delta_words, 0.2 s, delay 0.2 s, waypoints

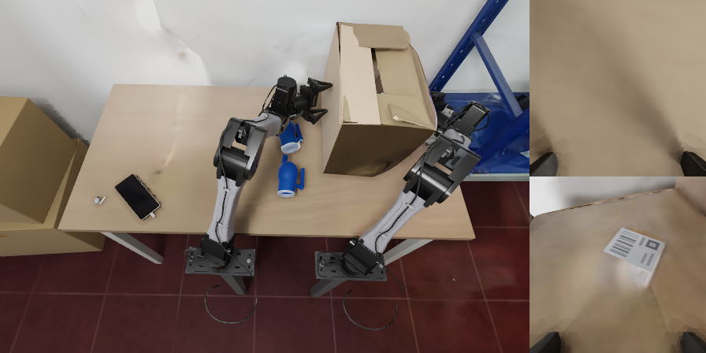R 474 746 656, -49 17 85, -15 95 -28, 92. L 197 753 691, 89 18 41, 4 -95 32, 92. Camera 922, -1 89 46, 100 1 0

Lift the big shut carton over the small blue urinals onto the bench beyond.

R left 32 down 3 near 3 ccw 7 tipleft 4 L right 18 down 4 near 22 cw 3 tipright 1
